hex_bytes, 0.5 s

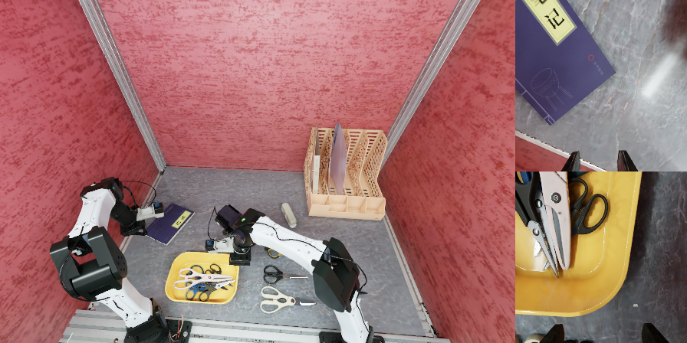R -73 760 315, -22 98 2, -4 -3 100, 55. L -427 733 400, 16 99 6, 45 -1 -89, 29. Camera 862, 0 72 69, 100 0 0

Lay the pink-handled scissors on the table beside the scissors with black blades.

A7E781A0C98C8C7821661800800800800800800ADA
